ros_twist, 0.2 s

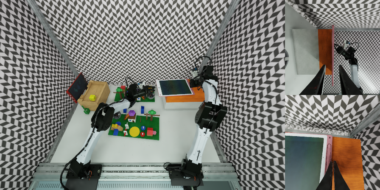R 576 -455 188, 66 3 -75, 11 -99 6, 2. L 534 -140 170, 38 -92 0, -1 0 100, 30. Camera -47 -54 795, 64 1 -77, 0 -100 -1

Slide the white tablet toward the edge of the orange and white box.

right_twist: {linear: {x: 0.000, y: 0.000, z: -0.008}, angular: {x: 0.01, y: 0.02, z: 0.01}}
right_gripper: {position: 0.002}
left_twist: {linear: {x: 0.000, y: 0.000, z: 0.000}, angular: {x: 0.00, y: 0.00, z: 0.00}}
left_gripper: {position: 0.031}
